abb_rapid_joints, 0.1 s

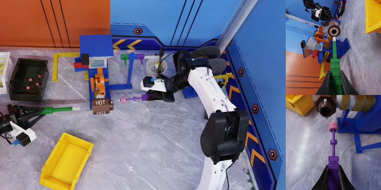R joints 5 121 106 -69 -41 -90, 415 -161 131, 1 65 -76, 99 7 8, 20. L joints 16 100 41 21 78 108, 359 234 123, 42 -90 -14, -36 -3 -93, 20. Camera 6 2 847, 50 -16 -85, -9 -99 14
T_ROB_R: MoveAbsJ [4.7,121.3,105.6,-69.4,-41.2,-89.7], vmax, fine, tool0;
T_ROB_R: g_MoveTo 19.9;
T_ROB_L: MoveAbsJ [15.8,99.8,40.8,20.7,77.9,108.4], vmax, fine, tool0;
T_ROB_L: g_MoveTo 19.9;

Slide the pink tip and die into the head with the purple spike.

T_ROB_R: MoveAbsJ [5.2,121.0,104.0,-73.4,-44.2,-89.0], vmax, fine, tool0;
T_ROB_R: g_MoveTo 6.2;
T_ROB_L: g_MoveTo 7.2;
